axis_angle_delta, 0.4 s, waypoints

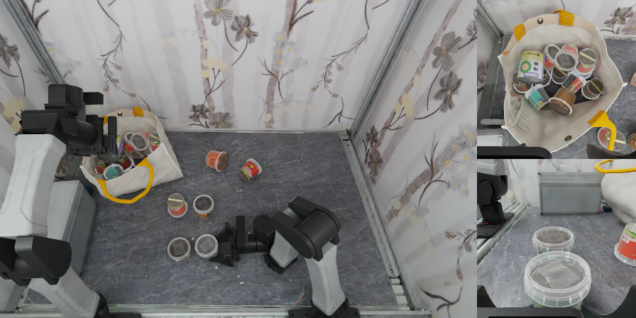R 205 11 14, 0 99 -16, 100 0 2, 51. L 387 312 284, 60 2 -80, 2 -100 0, 74. Camera -122 -46 895, 62 -3 -78, -2 -100 2

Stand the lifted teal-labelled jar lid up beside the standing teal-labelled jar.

right position: -0.2 -0.2 -0.4; rotation: 0.06 -0.87 -0.48 0.1; gripper: 1.0
left position: 0.1 -0.1 0.2; rotation: -0.74 -0.46 0.49 0.6
